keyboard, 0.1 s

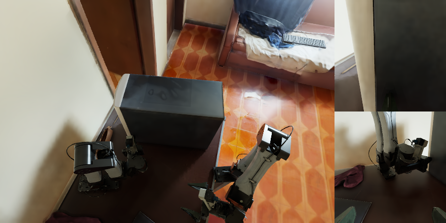R 81 786 83, -93 8 35, 36 13 93, 92. L -174 885 376, -7 7 100, 100 -6 7, 0. Camera 983, 0 85 52, 100 0 0

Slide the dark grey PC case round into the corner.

L> d2 f3 w2 k1 l1
